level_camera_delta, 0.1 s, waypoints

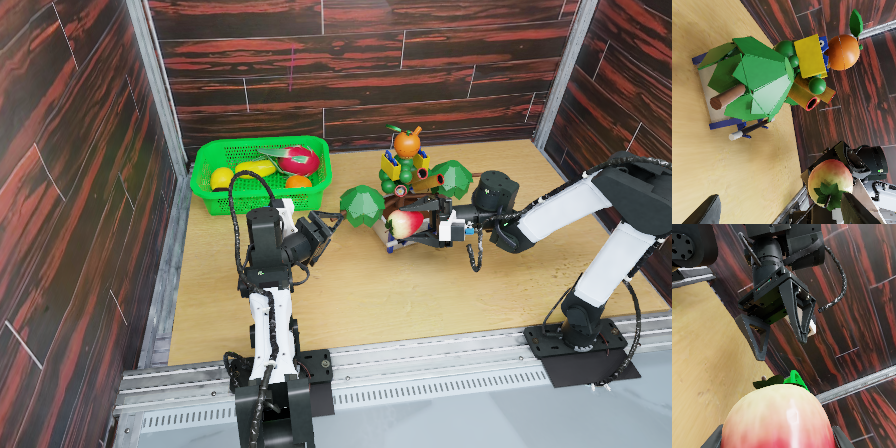R 142 631 672, -99 0 -14, -7 -86 50, 56. L -9 643 669, 68 19 71, 35 -93 -9, 74. Camera 835, 0 68 73, 100 0 0

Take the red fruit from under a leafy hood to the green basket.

R498498501502499500489 L526487483515533520501
